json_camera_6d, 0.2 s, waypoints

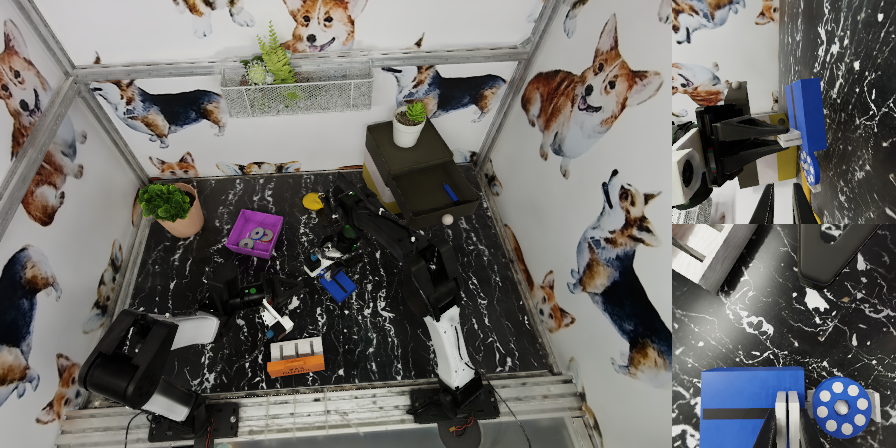R -11 126 944, -33 76 56, -65 -61 45, 14. L -97 158 905, 93 -14 34, -20 60 78, 13. Camera 954, -1 -56 -83
{"right": {"position": [-0.011, 0.126, 0.944], "rotation": [-0.688, 0.214, -0.694, -0.647, -0.614, 0.452], "gripper": 0.014}, "left": {"position": [-0.097, 0.158, 0.905], "rotation": [0.313, 0.791, -0.526, -0.197, 0.595, 0.779], "gripper": 0.013}}

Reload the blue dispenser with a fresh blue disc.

{"right": {"position": [-0.023, 0.110, 1.006], "rotation": [-0.705, 0.170, -0.688, -0.602, -0.655, 0.455], "gripper": 0.000}, "left": {"position": [-0.096, 0.158, 0.905], "rotation": [0.315, 0.790, -0.526, -0.200, 0.597, 0.777], "gripper": 0.012}}
